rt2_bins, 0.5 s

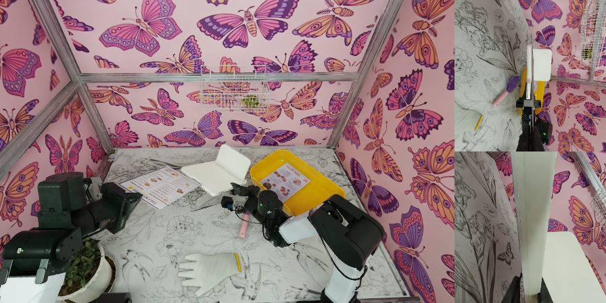R 376 -29 159, 81 58 -11, 37 -35 86, 12. L 214 229 349, 73 -44 -52, 40 -34 85, 0. Camera -130 25 852, 70 -4 -71, -4 -100 2

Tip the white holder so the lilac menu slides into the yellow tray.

0 128 128 128 128 128 128 255 137 130 128 127 128 128 255
